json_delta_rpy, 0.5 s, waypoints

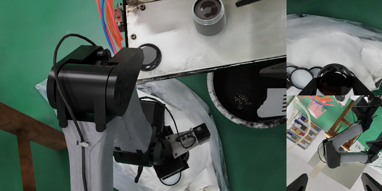R 223 -90 554, 25 88 -40, -80 -5 -60, 90. L 212 105 81, 6 -24 -97, -99 -14 -2, 58. Camera 18 -5 1013, 36 15 -92, -24 -94 -25

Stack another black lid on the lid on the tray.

{"right": {"position": {"x": 0.0, "y": 0.0, "z": 0.1}}, "left": {"position": {"x": 46.7, "y": 26.3, "z": 208.9}, "rotation": {"roll": -3.2, "pitch": -2.8, "yaw": 30.6}, "grip": 0.56}}
